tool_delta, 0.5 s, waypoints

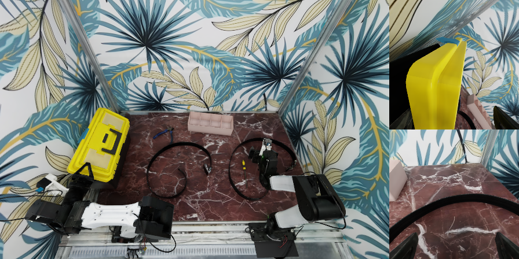R 389 803 490, 23 37 90, 97 -8 -22, 93. L -420 639 278, -13 14 98, 58 -79 19, 93. Camera 891, 2 79 61, 100 -2 0

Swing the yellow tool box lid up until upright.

R500500500 L503500500501501503500
